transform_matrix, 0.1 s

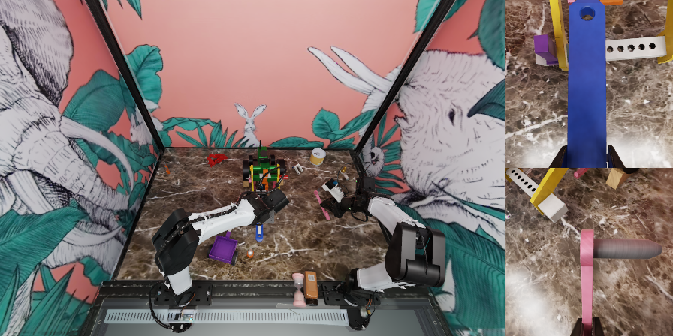R 320 -251 99, 38 61 -69, 73 -66 -18, 6. L 270 27 109, 47 -2 -88, -3 -100 0, 28. Camera -118 71 880, 63 -2 -77, 0 -100 2
right matrix: 0.566 0.730 0.383 0.320 0.440 -0.660 0.609 -0.251 0.698 -0.176 -0.695 0.099; gripper: 0.006
left matrix: 0.885 -0.033 0.465 0.270 -0.027 -0.999 -0.019 0.027 0.466 0.004 -0.885 0.109; gripper: 0.028

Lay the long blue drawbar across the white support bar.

right matrix: 0.396 0.815 0.423 0.325 0.464 -0.575 0.674 -0.233 0.793 -0.071 -0.606 0.120; gripper: 0.000
left matrix: 0.864 0.028 0.503 0.275 0.026 -1.000 0.011 0.000 0.503 0.003 -0.864 0.102; gripper: 0.000
